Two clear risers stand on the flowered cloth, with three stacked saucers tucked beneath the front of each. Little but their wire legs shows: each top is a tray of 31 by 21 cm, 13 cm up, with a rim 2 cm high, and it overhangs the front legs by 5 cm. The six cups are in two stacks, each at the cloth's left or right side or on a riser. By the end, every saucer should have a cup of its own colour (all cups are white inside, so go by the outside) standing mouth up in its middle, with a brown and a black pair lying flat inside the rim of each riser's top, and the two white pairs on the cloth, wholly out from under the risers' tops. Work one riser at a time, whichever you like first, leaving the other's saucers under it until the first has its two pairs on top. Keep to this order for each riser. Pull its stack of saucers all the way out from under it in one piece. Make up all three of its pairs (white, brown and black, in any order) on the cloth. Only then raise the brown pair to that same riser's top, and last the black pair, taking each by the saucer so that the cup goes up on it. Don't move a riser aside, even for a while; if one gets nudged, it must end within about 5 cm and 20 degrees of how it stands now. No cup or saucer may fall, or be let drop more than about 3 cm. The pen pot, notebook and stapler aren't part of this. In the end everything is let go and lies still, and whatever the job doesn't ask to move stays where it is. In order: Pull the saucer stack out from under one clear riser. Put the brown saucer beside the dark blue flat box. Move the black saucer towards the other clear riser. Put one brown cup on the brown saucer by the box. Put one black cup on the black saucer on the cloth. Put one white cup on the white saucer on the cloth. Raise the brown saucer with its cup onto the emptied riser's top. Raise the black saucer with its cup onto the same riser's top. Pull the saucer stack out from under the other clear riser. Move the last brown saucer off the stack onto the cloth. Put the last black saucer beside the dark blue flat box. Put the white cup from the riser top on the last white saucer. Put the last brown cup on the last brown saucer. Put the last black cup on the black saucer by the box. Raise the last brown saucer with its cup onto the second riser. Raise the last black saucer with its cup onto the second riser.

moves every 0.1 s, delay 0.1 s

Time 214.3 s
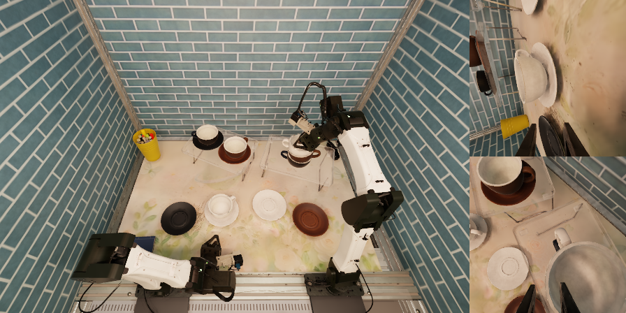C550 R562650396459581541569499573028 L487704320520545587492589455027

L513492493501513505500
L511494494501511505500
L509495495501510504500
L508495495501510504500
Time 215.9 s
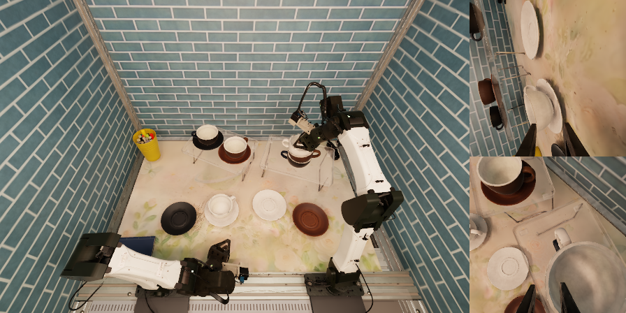C550 R562650396459581541569499573028 L497701315540547579479588459027

L497499501
L497499501
L498500501
L498500501
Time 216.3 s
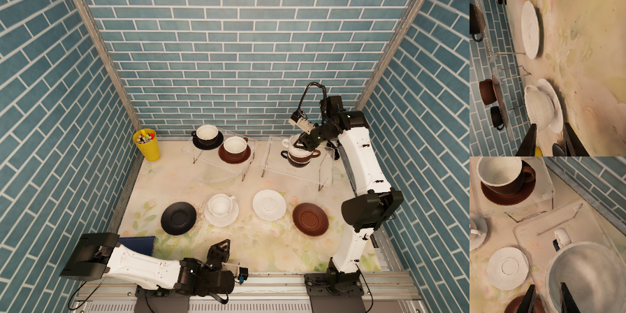C550 R562650396459581541569499573028 L496700315540547579478589459027

hold
hold
L511496495499508500500
L523492489499516499500
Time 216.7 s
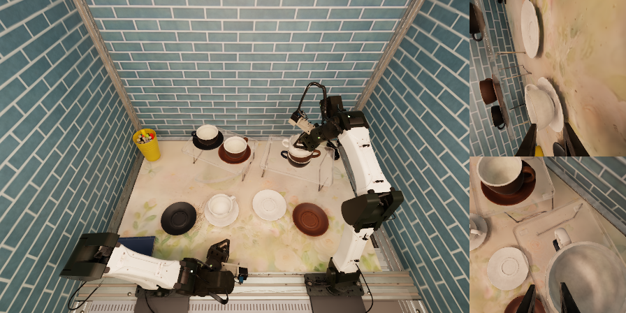C550 R562650396459581541569499573028 L496700315540546579476589460027

L533489483498523498500
L541487480497527496500
L543487479498529496500
L543487480498529495500
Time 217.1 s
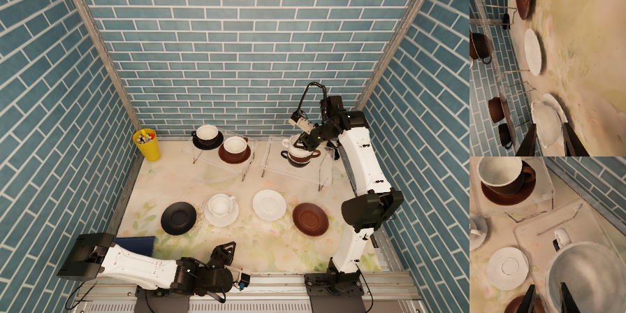C550 R562650396459581541569499573028 L503698311553547570469588465027

L543487480499529494500
L543486480499530493500
L534489484499523494500
L532489485500522494500
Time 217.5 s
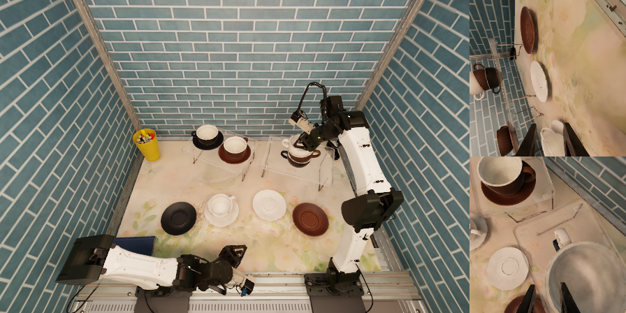C550 R562650396459581541569499573028 L513696308570547554462588473027

L530489485500521494500
L529488486500520493500
L523487488499516493500
L522486489499514493500
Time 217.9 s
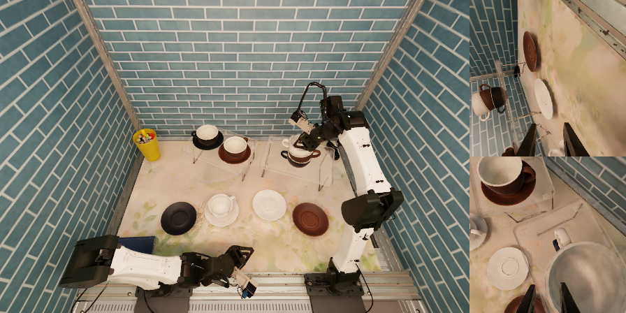C550 R562650396459581541569499573028 L518696306576547545459588479027

L521486490499513493500
L521486491500512493500
L521484491500512493500
L522482492500512492500
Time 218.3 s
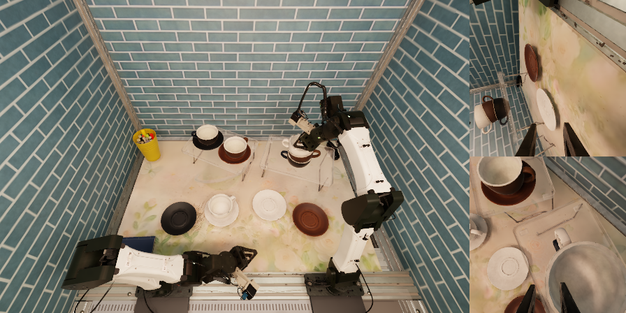C550 R562650396459581541569499573028 L521697304580547537457588483027

L522481492500512492500
L521480493500510492500
L518479494499508492500
L516479495499506492500
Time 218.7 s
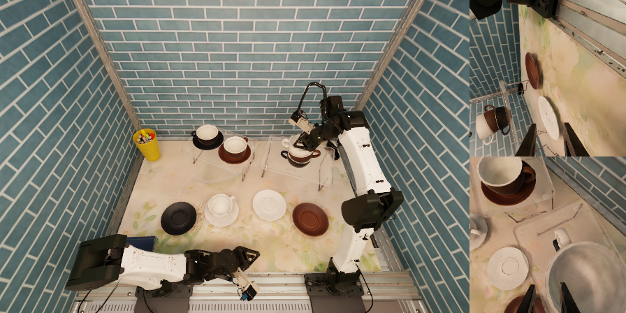C550 R562650396459581541569499573028 L523697303583547532455588486027

L514481497499504492500
L513482497499504492500
L513482497499504492500
L511484498499503493500
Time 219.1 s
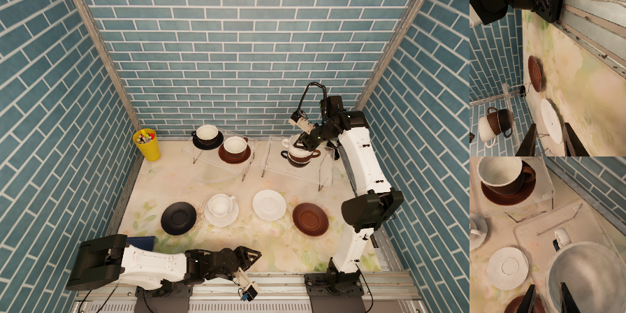C550 R562650396459581541569499573028 L525695302585544530458590486027

L507489498500502496500
L503495499
hold
hold
